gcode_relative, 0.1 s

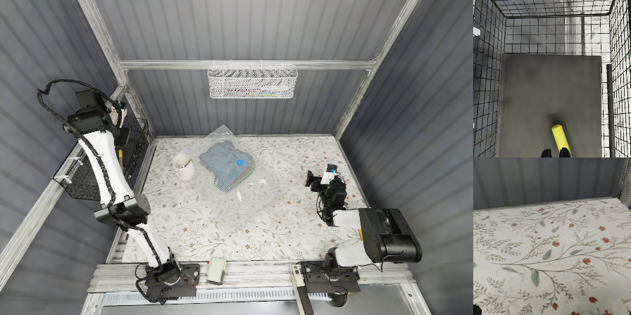R 377 -337 129, 96 -13 -24, -14 -99 -3, 95. L 393 494 372, 53 32 -78, -1 -92 -38, 6. Camera -120 62 885, 63 -1 -78, -2 -100 0

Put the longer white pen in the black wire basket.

T2 G91 G1 X-1.6 Y5.5 Z-16.7 A-0.6 B1.8 C1.3 S0.0
